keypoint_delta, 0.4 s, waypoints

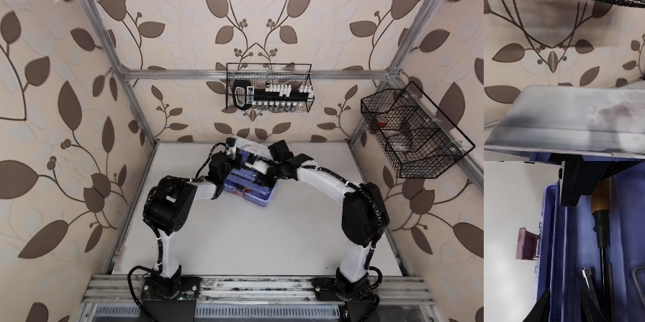R 62 736 509, -54 79 29, 43 -4 90, 29. L -21 691 641, 42 8 90, 90 0 -43, 0. Camera 885, -1 77 64, 100 1 0

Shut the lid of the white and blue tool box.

R500505501498500495505503502 L500501500501504499501504499
